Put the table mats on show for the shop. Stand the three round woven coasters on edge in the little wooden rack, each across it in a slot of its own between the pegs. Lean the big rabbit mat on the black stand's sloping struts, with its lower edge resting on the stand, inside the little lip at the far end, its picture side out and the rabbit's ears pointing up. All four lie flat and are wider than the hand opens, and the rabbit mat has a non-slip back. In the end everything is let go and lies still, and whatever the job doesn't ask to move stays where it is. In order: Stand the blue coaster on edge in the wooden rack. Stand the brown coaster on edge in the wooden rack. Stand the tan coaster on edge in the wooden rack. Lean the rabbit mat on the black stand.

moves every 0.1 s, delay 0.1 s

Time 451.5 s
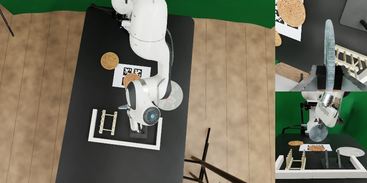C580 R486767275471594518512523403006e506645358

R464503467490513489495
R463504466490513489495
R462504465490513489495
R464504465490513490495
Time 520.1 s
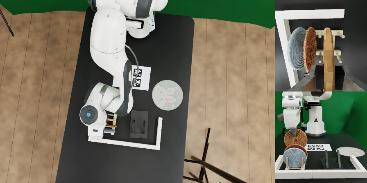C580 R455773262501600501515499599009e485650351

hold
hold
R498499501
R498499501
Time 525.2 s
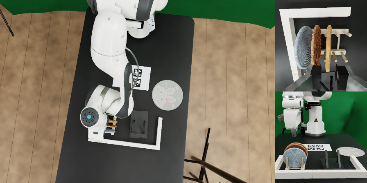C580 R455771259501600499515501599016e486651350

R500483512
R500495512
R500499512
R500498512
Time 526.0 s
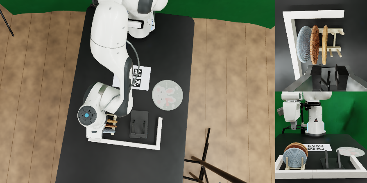C580 R455766261501600500515500599016e487648354

R502495503
R502497501
hold
hold
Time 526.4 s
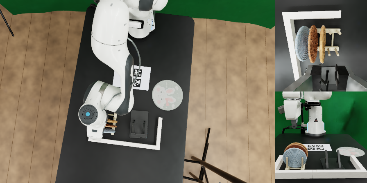C580 R456764262500600500515500599016e487647355

R499502499
R499502499
R499502499
R499502498
R499502498
R499502498
R499502498
R499502498
R506508501500498501500e500502497
R524524508501495503500e502503495
R551546519502490505500e506504491
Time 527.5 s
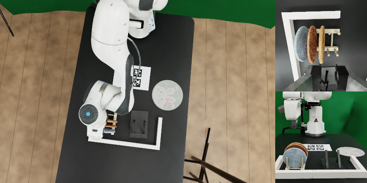C580 R456765263499600501514499599016e488647355

R583565532501484505500e510506487
R609576548500478503500e513508485
R585556540500483501500e510505489
R588549552499482497500e509505491
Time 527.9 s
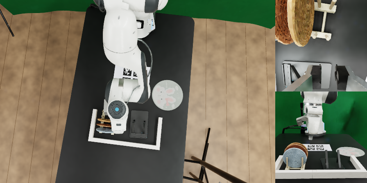C580 R474780269493600503501497600016e490649352

R584539558498481495500e508503494
R584533563498481493500e508503495
R569524555499486493500e506502497
R541512535499492495500e504500499
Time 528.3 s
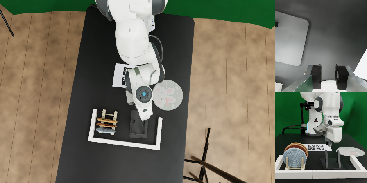C580 R505796288496600502478498598016e493651349

R516503514499497497500
R503498502
R500497498
R500497498
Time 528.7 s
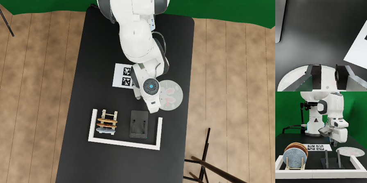C580 R512799295499600502473498596016e494651348

R500497498
R500498499
hold
hold
hold
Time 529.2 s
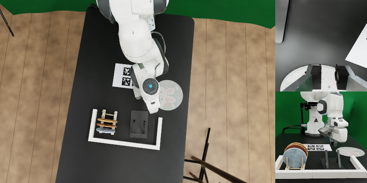C580 R512798294500600501474499597016e494651348

hold
hold
hold
hold
hold
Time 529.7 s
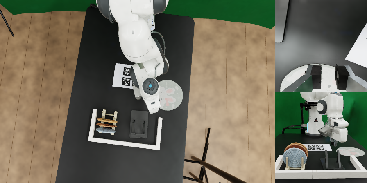C580 R512798294500600501474499597016e494651348

hold
hold
hold
R499503500499500500540
R500507500499500500540
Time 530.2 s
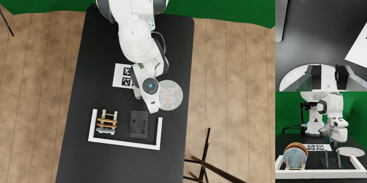C580 R512798294500600501473499596023e494651348

R500513500498500500530
R500518500499500500511
R502522500
R504522499500502500500
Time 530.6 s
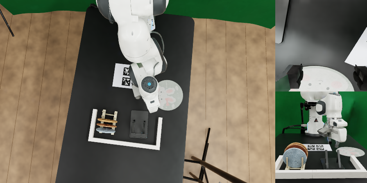C580 R511799295500600498472502596059e494652348

R505521498
R505520496
R504519495
R503519494
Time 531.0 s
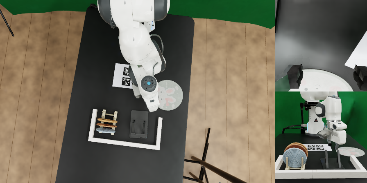C580 R512803296501600498472502596060e495654345

R503518493
R502517493
R502514493
R502512493
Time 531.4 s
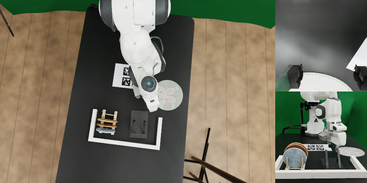C580 R512805296501600498472502596060e496655343

R502511493
R502510493
R502510494
R503509495
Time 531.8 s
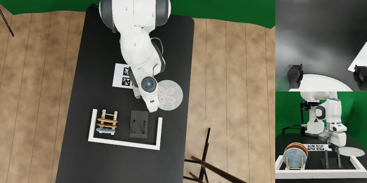C580 R512806296501600498473502596060e496656342

R502507496
R501504498
hold
hold
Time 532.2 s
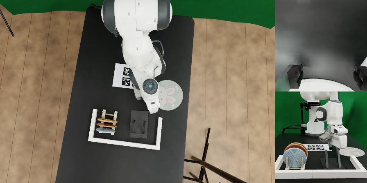C580 R513808294500600499474501596060e497658339

R499497501
R500497501
R500497501
R500497501
R500497501
R500497501
R500497501
R500497501
R501499499
R502501497
R503503495501500500500
R503504495
R503504495
R503505497
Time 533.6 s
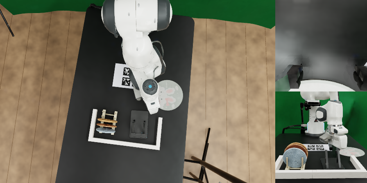C580 R513808293500600498474502596060e497659339

R502505498
R502505498
R502505498
R502505498
R501505498
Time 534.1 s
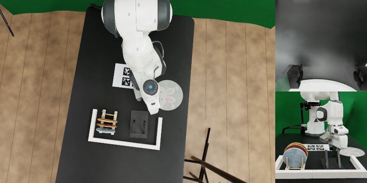C580 R513808293500600498473502596060e497659339

R501505499
R500504500
R499503500
hold
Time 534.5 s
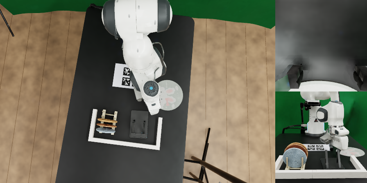C580 R514810293500600499473501596060e497659338

hold
hold
hold
hold
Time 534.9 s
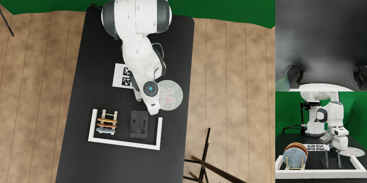C580 R513810293500600500474500596060e497660338

hold
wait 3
R502499498
R504501497501499500500
R504501496
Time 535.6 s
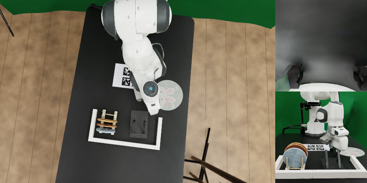C580 R514810293500600500474500597060e497660338

R503501497
R500502498
R499502499
R498503499
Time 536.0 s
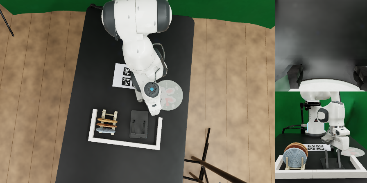C580 R515810292501600500474501597060e497660338

R498503499
R499502499
R500502499
R501502500
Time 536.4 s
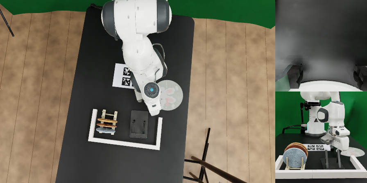C580 R515810292500600500474500596060e497660338

hold
hold
hold
hold
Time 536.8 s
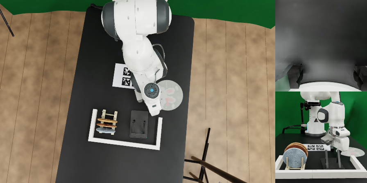C580 R515810292500600501473499596060e497660337

R503500499
R505500498
R506500497
R505501498
R503501499
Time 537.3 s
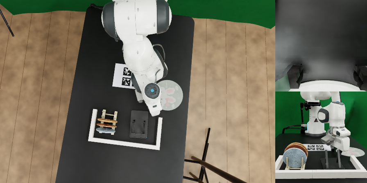C580 R516810291501600500473500596060e497661337

R502501500
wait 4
R503500500
R504500501
R506500501
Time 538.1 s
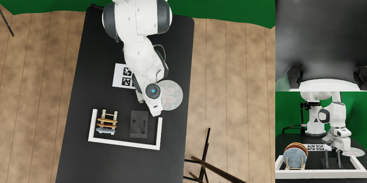C580 R517810291501600501473500596060e497661337

R508500501
R509500501500500501500
R510500501500499501500
R510500501500498501500
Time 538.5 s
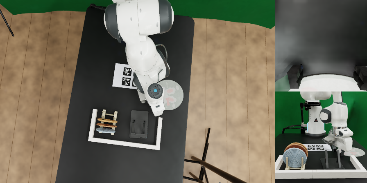C580 R519810291501600501472500596060e499661337

R510500500500497501500
R509501500
R509501500500497501500
R509501500500497500500
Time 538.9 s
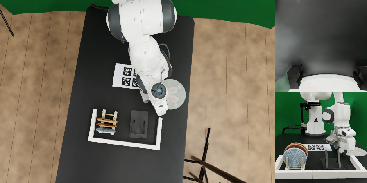C580 R523810291500600501468499595060e501661337

R510501501499497500500
R510501501499496500500
R511501501499496500500
R511500501499496500500
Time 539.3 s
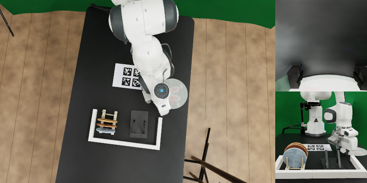C580 R526810292500600501466499594060e503661337

R510500501500496500500
R510501501500496500500
R510501501500495500500
R511501501499495500500
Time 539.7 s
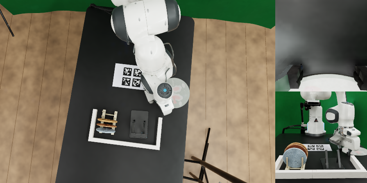C580 R529810292500600501463499593060e504661337

R511501501499494500500
R511501501499494500500
R510500501499494501500
R510500501500494501500
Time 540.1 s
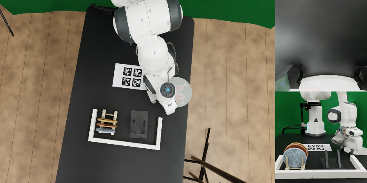C580 R533810292500600501460499592060e506661337

R510500502500494501500
R510501502500494500500
R510501502499494500500
R509501502499494500500
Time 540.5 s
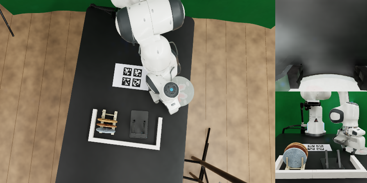C580 R536810293500600501457499590060e508661337

R509501502499494500500
R510501502499494500500
R510500502499494500500
R510500503499494500500
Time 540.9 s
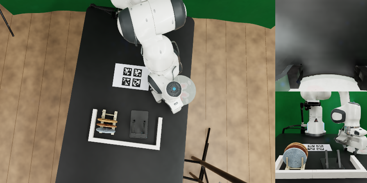C580 R539810294500600501453499588060e509662337

R510500503500494500500
R510501503500494500500
R510501503500493500500
R509501502499493500500
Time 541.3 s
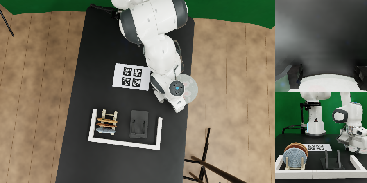C580 R543810295500600501450499587060e511662337

R509501503499493501500
R507499502499494501500
R504497501499495501500
R500489500502497502500
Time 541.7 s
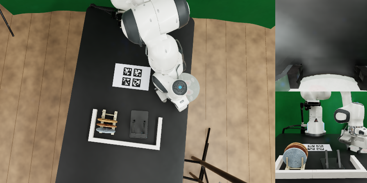C580 R546810296500600501447499584060e512662337

R497480499505497503500
R500471500504500505500
R502464500502503507500
R507467503495507510490
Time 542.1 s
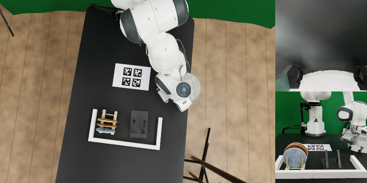C580 R548808296496600506446493584060e511660338

R513472507488512512490
R518478510483514514495
R519482512481514514500
R518483512481514514500
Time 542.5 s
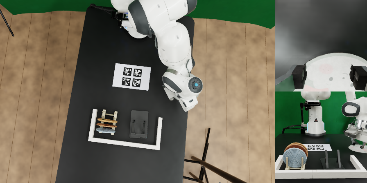C580 R553802296485599498457496590051e518656345

R516482509480514514500
R514482505480514514500
R513482502481513513500
R509485499485510509500
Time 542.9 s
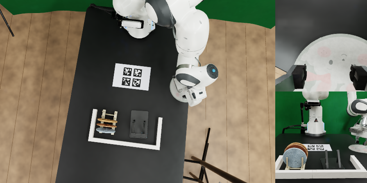C580 R560800301469594484471506595051e530655353

R507486497486508507500
R504488496488507506500
R502490495489506506500
R503491496489505506500
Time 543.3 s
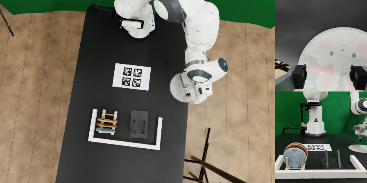C580 R564797303460589478479515597051e535655357

R502493495490504505500
R503494496491504504500
R503495495491504504500
R502497494492503504500
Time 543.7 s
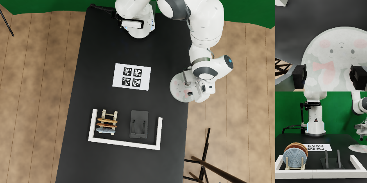C580 R566795304454585474484521596051e537655359

R501498494493502503500
R499500493495501502500
R497500492496500501500
R496500492497499501500
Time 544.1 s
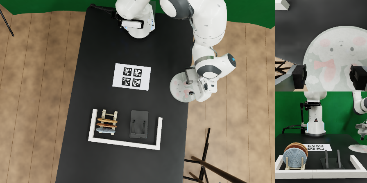C580 R568795304451583472486524596051e539655360

R496500492497499501500
R497500494497499501500
R499500497
hold
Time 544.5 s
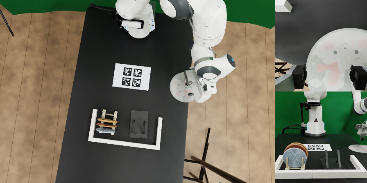C580 R566795302450582470485526595051e539655360

hold
hold
hold
hold
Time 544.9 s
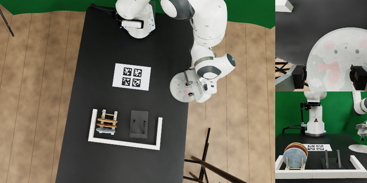C580 R567795302450581469485527595051e540656360

hold
R503500500498502500500
R506501501495504501500
R513502504490507503500
R520504506485510505500
R526506507482512507500
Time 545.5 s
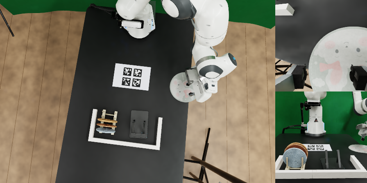C580 R568794303447578467489532594051e542657361

R530508508480513508500
R531510507479514508500
R530511506480515507500
R529511506480516507500
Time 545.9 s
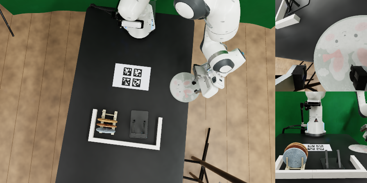C580 R576795305437565458497552585051e551662364

R528511507481517507500
R528511508481518507500
R529511508481518507500
R529511508481518507500
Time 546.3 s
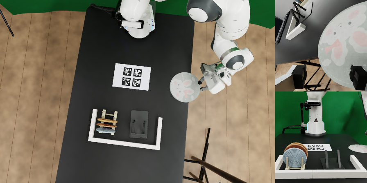C580 R584796307426550455504571571051e562673367

R528512508481518507500
R523515507481518507500
R519518506481518507500
R513521504481518507500
